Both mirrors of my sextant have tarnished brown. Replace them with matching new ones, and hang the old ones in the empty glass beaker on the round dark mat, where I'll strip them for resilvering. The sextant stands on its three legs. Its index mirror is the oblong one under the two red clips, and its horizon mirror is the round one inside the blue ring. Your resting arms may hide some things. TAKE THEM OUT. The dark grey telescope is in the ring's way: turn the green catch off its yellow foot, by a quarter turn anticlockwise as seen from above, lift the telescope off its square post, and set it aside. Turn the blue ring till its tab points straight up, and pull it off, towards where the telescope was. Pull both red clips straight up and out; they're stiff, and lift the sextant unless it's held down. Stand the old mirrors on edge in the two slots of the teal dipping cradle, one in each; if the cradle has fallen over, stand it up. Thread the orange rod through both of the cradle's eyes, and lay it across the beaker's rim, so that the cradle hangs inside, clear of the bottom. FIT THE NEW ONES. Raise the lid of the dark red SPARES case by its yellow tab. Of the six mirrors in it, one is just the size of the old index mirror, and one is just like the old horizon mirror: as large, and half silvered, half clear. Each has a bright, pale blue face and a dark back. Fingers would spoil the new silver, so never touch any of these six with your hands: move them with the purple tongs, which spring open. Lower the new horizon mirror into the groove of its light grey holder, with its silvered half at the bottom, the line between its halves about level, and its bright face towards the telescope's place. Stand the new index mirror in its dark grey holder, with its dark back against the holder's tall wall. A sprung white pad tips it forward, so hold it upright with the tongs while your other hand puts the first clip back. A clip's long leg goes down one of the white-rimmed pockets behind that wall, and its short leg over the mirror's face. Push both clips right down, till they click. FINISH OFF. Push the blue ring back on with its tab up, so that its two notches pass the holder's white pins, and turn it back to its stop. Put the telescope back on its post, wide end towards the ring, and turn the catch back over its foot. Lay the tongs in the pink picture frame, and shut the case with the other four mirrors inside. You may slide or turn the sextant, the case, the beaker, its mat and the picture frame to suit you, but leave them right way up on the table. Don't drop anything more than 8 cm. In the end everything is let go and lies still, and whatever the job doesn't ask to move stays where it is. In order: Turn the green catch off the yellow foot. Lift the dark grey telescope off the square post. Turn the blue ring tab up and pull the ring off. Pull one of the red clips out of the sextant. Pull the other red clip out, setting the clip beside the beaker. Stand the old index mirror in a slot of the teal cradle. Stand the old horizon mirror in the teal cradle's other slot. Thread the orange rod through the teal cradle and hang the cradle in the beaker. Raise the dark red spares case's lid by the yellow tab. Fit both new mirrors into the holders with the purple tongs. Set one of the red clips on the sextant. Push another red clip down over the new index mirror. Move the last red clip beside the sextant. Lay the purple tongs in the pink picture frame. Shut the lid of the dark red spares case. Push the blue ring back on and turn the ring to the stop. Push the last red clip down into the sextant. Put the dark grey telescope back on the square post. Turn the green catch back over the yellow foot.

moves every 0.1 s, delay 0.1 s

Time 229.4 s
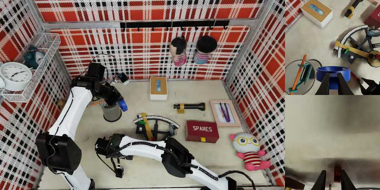C550 R482721336511594533402505519026 L479660379550579535558499419012

R493498506503500505500
R493495505503500505500
R495495505503500503500
R497495504502500502500
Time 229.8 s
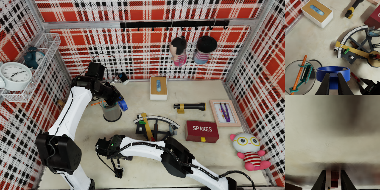C550 R481722336508594534402501519026 L479660379551579535558499419012

R499495503
R499495503
R499495503
R499495503
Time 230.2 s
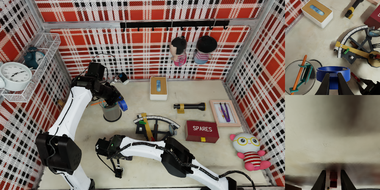C550 R480722337508593535402501519026 L479660379551579535558499419012

R500495503
R500495502
R500496502
R500498501
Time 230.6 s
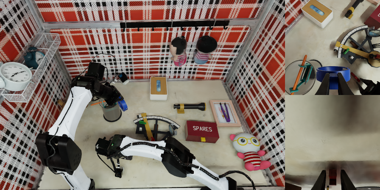C550 R480721337507593536402500519026 L479660379551579535558499419012

hold
hold
hold
R500500500500500500474
R500500500500500500474
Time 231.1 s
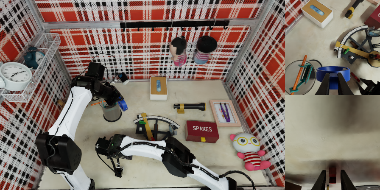C550 R480721337507593536402500519018 L479660379551579535558499419012

R500500500500500500489
R500500500500500500489
R500500500500500500489
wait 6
R500488500
R500477500500500501490
R501459502498504507490
